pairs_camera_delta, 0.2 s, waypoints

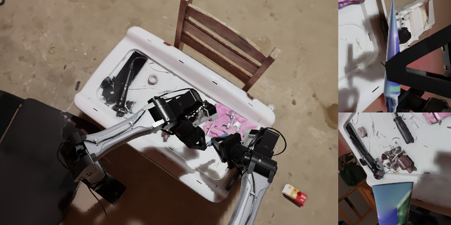R 152 97 1044, -54 -26 80, 25 85 45, 20. L 104 106 1032, 59 58 56, 44 35 -83, 18. Camera 1228, 0 -29 -96

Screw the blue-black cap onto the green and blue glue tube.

R: position x=-1 y=+0 z=+0 rotation rx=+0.3 ry=+0.0 rz=+0.2 grip=-12 | L: position x=+1 y=+0 z=-1 rotation rx=+0.1 ry=+0.1 rz=+0.0 grip=+12
